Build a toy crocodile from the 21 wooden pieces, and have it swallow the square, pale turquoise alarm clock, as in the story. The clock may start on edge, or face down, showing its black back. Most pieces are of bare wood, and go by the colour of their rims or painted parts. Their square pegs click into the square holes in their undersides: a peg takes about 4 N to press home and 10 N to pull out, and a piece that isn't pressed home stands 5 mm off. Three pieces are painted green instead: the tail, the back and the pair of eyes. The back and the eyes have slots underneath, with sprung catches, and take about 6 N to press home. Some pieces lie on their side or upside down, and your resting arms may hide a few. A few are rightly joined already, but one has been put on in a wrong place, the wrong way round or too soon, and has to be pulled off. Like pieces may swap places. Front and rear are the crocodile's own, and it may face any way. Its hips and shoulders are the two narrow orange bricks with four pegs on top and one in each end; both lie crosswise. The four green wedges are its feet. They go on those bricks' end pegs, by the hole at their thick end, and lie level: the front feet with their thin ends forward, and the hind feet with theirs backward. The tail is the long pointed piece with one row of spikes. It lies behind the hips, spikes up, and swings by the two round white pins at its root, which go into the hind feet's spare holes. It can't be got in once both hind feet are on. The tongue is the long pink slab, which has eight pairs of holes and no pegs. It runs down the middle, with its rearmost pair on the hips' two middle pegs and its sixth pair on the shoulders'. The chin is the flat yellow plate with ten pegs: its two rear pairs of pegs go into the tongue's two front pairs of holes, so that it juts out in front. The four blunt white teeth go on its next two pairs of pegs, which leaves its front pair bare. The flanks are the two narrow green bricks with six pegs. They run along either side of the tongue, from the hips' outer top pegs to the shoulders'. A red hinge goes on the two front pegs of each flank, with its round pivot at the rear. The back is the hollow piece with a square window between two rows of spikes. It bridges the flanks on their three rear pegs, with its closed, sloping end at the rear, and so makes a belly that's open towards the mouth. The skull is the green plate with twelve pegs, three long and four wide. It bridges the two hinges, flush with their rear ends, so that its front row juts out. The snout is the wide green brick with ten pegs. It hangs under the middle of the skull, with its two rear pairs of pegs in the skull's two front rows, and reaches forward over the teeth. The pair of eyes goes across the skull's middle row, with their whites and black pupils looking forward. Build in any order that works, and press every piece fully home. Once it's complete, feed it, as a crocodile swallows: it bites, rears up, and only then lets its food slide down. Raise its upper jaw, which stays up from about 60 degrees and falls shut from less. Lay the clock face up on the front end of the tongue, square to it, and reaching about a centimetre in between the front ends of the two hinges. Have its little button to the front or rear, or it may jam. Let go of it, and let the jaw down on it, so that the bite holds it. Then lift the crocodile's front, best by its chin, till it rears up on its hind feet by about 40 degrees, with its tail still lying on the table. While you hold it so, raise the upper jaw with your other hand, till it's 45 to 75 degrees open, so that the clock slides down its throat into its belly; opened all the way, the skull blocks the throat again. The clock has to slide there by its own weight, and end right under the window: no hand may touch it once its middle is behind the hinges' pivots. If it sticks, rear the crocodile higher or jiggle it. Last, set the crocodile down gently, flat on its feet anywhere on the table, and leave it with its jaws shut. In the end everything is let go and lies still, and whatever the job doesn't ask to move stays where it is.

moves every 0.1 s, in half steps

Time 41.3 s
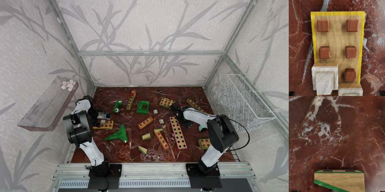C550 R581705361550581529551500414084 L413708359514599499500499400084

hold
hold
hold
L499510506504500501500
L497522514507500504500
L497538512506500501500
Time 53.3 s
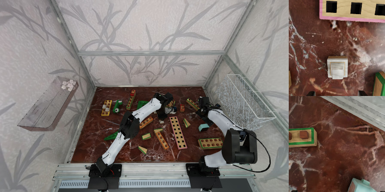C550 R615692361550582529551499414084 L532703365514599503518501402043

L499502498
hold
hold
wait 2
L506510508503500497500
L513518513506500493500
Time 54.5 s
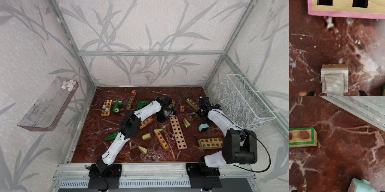C550 R615692361550582529551499414084 L531713364513599501518499402043

L505520503502500499500
L505512503
L505508505
L507502506
L507502506
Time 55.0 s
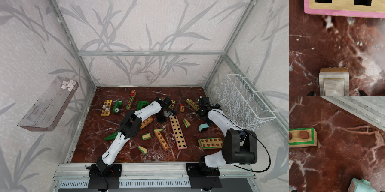C550 R615692361550582529551499414084 L531715364513599501518499402043

L505502503
L505502503
L503502503
L503500505
hold
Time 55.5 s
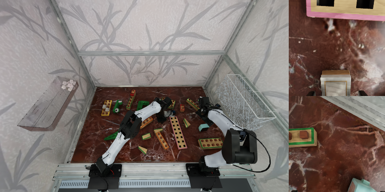C550 R615692361550582529551499414084 L532715365514599502518500402043

hold
L500500500500500500460
L500500500500500500460
L500500500500500500478
L500500500500500500482
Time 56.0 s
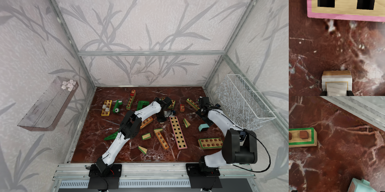C550 R615692361550582529551499414084 L532715365514599502518500402019

L498500500500500500481
L500500500500500500482
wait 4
L500490500
L500480500
L497454497
L493426494500500502490
L485402501502494499490
L476388506505488495490
L439406516505474495490
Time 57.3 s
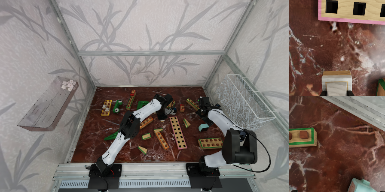C550 R615692361550582529551499414084 L531706365514599503520500402019

L406406531508464494490
L369418540509454496490
L355434547509450498490
L350456542506450501490
L351468538503450503490
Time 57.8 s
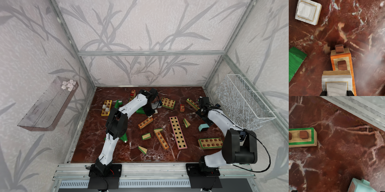C550 R615692361550582529551499414084 L504699370510599503548498412019

L352470534501450504490
L352466534503452505490
L350464532503452503490
L350464525501452504490
L348466523501452504490
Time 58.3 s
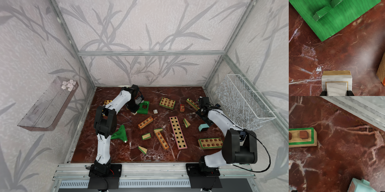C550 R615692361550582529551499414084 L477699376506600502572497431019

L350468523499452506490
L348470515496452507490
L351470513494452507490
L352468516494452507490
L354472518492452506490
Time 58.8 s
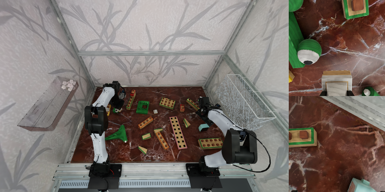C550 R615692361550582529551499414084 L444696383503600502593498462019

L352486516488452507490
L354494510484452506490
L360498516488456505490
L369500524495458505490
L399514525501470504490
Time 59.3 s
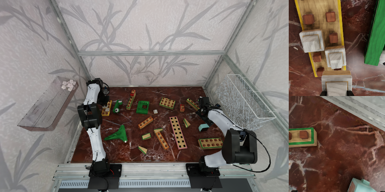C550 R615692361550582529551499414084 L415698391501600499600499493019

L426528523503478505490
L463536509501490504490
L483538510503496505490
L494528499500500502490
L496518491498500501490
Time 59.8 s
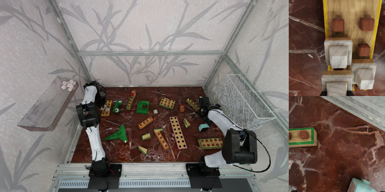C550 R615692361550582529551499414084 L409706391501600498600499500019

L497502495
L499498498
L496492499
L496490499
L497490497
L499490498
L499492498
L499492498
L497492497
L499490498
L498490500
L500490500
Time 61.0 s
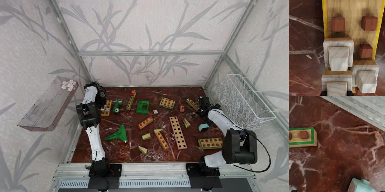C550 R615692361550582529551499414084 L409707391501600497600499500019

L500490500
L500490500
L500490500
L500492500501500502490
L500496498
L501500496
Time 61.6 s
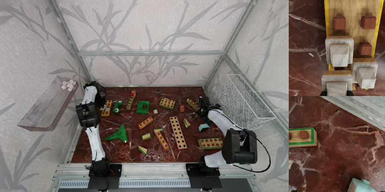C550 R615692361550582529551499414084 L408706391500600498600500500019

L501502496
hold
hold
hold
hold
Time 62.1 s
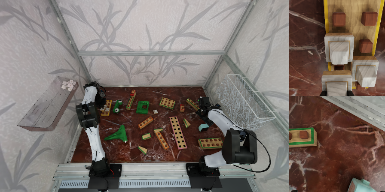C550 R615692361550582529551499414084 L408706390500600497600500500019

hold
hold
hold
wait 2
L500504500
L500508502
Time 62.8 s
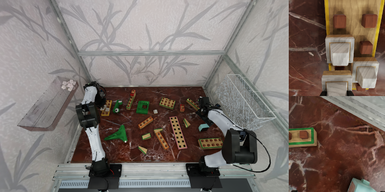C550 R615692361550582529551499414084 L408706390500600498600500500019

L500512502
L500514502
L502514500
L502510499
L505506503
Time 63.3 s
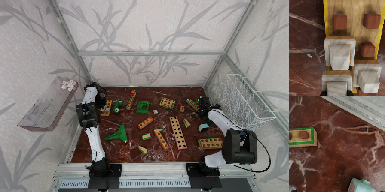C550 R615692361550582529551499414084 L408708390500600498600500500019

L508502508500498498490
L513500513
L515500516503500497490
L515500516
L511504513
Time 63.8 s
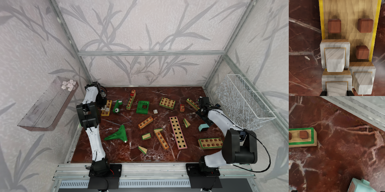C550 R615692361550582529551499414084 L410707391500600499600500500019

L509508513
L508512510
L508520502
L506524499
L506524499
L506524499
L507526498495500497490
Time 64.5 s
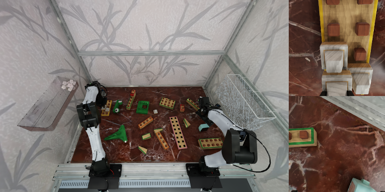C550 R615692361550582529551499414084 L410706392499600500600501500019

L507528498493500496490
L501546486488500497490
L495562476484500498490
L497578468480500497490
L500588465477500494490
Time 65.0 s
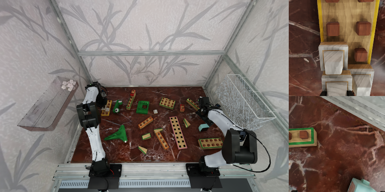C550 R615692361550582529551499414084 L410707392499600501600501500019

L505604456469500492490
L509622447461500491490
L509622447461500491490
L509620447461500491490
L509620447461500491490
L509620447461500491490
L506594460471500493490
L502568474479500495490
L500546484486500497490
L498524493492500498490
L498524493492500498490
L498526493492500498490
L498526493492500498490
L498526493492500498490
L498526493492500498490
L498526493492500498490
L498526493492500498490
L499524494492500498490
L499524494492500498490
L499524494492500498490
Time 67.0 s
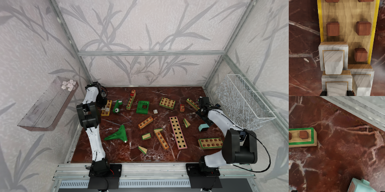C550 R615692361550582529551499414084 L410707392499600500600501500019

L499524494494500499490
L499522494
L499524494
L499524494
L499524494
L499522494
L499522494
L499518494
L499514496
L499502496498500500490
L500490498
L500482498
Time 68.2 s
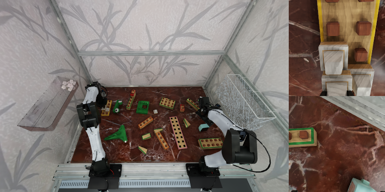C550 R615692361550582529551499414084 L410707392500600499600500500019

L500474498500500500490
L500474498
L502472500
L500474500
L498476500
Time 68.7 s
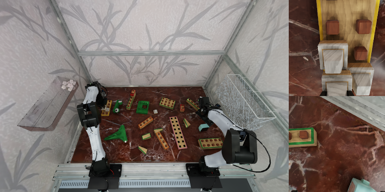C550 R615692361550582529551499414084 L410707391500600498600500500019

L495480497
L491484494500500500490
L492486492
L490486491
L490486491
L492486492
L494486492
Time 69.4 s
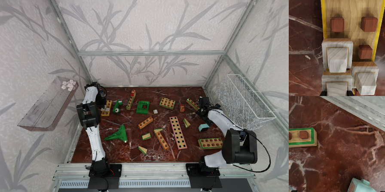C550 R615692361550582529551499414084 L409708391500600497600500501019

L497482495
L500482498
L500482500
L500482502
L500482502
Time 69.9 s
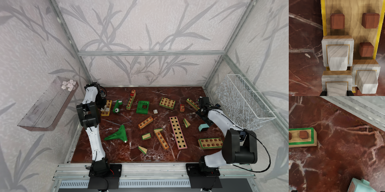C550 R615692361550582529551499414084 L409708390500600496600500500019

L500482502
L500484502
L500486502
L500492502
hold
hold
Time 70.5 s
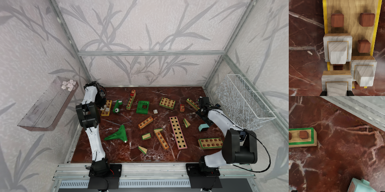C550 R615692361550582529551499414084 L409705390500600498600500500019

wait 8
L499506504
L499510506502498500490
L499514504
L500520502
L500512500
L501506502500498500490
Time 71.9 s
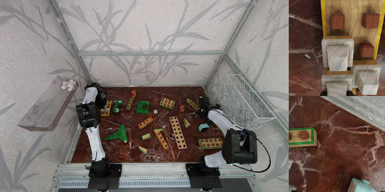C550 R615692361550582529551499414084 L409708390500600497600500500019

L503498505
L506496508502498499490
L509496513
L512496517
L514496520504500499490
L512500517
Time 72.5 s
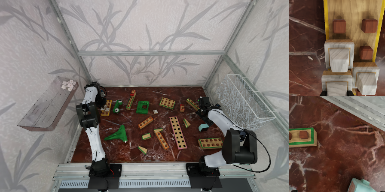C550 R615692361550582529551499414084 L409707391499600499600501500019

L514508512
L514510512
L514512510
L513516507
L515516508
L515516508
L516520504497500497490
L514522501495500497490
L509540490490500498490
L503558478486498499490
L505572470480498497490
L507578471479500495490
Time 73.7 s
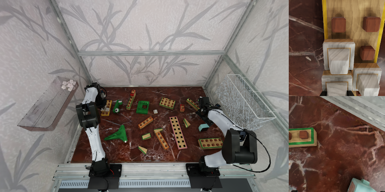C550 R615692361550582529551499414084 L409709391499600499600501500019

L513596462471500493490
L516614452465500492490
L516612452465500492490
L515612454467500492490
L515612454467500492490
L515612454467500492490
L514586468475500494490
L511560482483500496490
L508540494490500498490
L505520503498500500490
L506522501
L506522499
L507522498
L507522498
L507522498
L507522498
L505522497
L503522497
L503522497
L503520497
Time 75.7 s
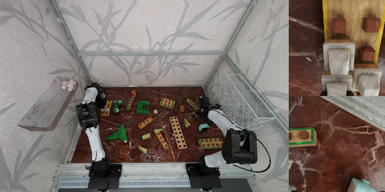C550 R615692361550582529551499414084 L409709391499600500600501500019

L503520497
L503520497
L501520496
L503520497
L503520497494500499490
L503520497
L501516496
L503512497
L500502498496500499490
L502490500498500500490
L501482502
L501474502502500500490
L501472502
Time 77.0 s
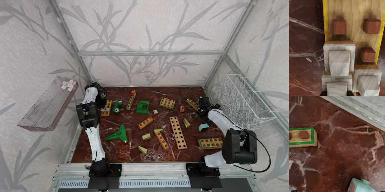C550 R615692361550582529551499414084 L409709391499600499600501500019

L501470502
L501472502
L501474502
L503478503
L504480501500500500490
L506482501
L506484501
L506484501
L506484501
L506484501
L506484501
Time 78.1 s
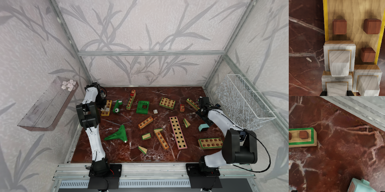C550 R615692361550582529551499414084 L409709391499600498600501501019

L506484501
L501486502
L499486504
L497488503
L497492503
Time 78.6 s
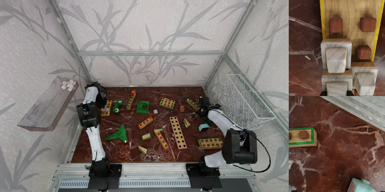C550 R615692361550582529551499414084 L409708391499600498600501500019

L497494503
L497494503
L497494503
L498496501
L498496501
L498496501
L500496502
L500496502
L500496502
L500496502
L500496502
L500496502
L500496502
L500500502
L500504500
L500508498500500498490
L502512492497500497490
L502512490
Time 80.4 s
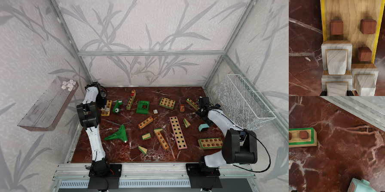C550 R615692361550582529551499414084 L409708391499600498600501500019

L504508493
L504512493
L504514493
L504516491
L504518491495500497490
L503510495
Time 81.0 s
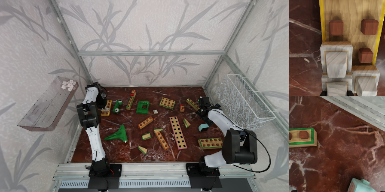C550 R615692361550582529551499414084 L409709391499600498600501500019

L503504497499500498490
L502502499
L502500499
hold
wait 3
L502502499
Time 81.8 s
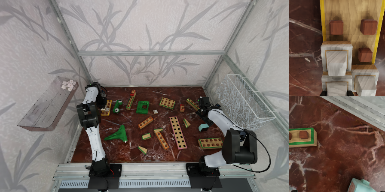C550 R615692361550582529551499414084 L409708391499600498600501500019

L503504497
L503506497
L503506497
L503506497
L502506499
L502506499
L502506499
L502506499
L502502499
L500496500
L500484500
L500472502501500502490
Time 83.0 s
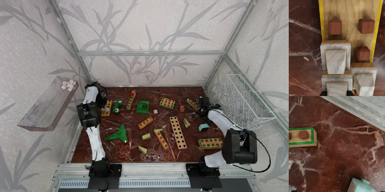C550 R615692361550582529551499414084 L410707391500600498600500500019

L500468502
L500468502
L500472502
L498480501
L499494498
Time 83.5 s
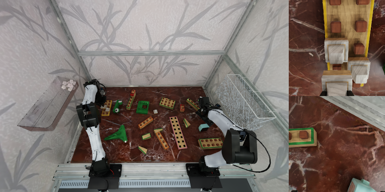C550 R615692361550582529551499414084 L410702392500600500600500500019

L499500498
hold
L497502503
L495502503
L495502503
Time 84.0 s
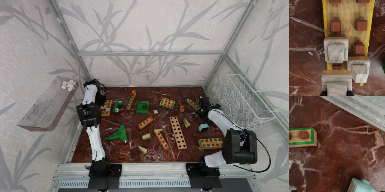C550 R615692361550582529551499414084 L410702392500600499600500500019

L494506499
L495512497
L493518494
L494522490
L495512495
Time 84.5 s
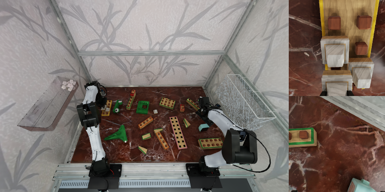C550 R615692361550582529551499414084 L410706390501600496600499501019

L495502497504500501490
L493488502508500502490
L494486501506500501490
L494484501506500501490
L494482501506500501490
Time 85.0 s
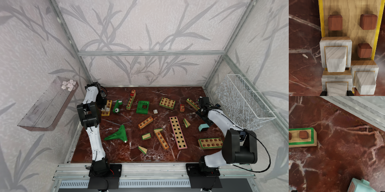C550 R615692361550582529551499414084 L410708390500600495600500501019

L494482501506500501490
L494482501506500501490
L494482501506500501490
L496482501
L498486501
L500492502
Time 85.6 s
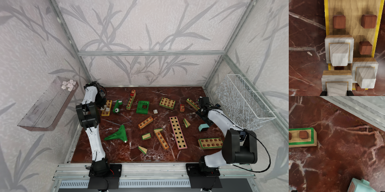C550 R615692361550582529551499414084 L409706390500600498600500501019

hold
hold
L500504500
L502504500
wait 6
L500504500
L500506500500498500490
L502510500
L502512499
L503512497
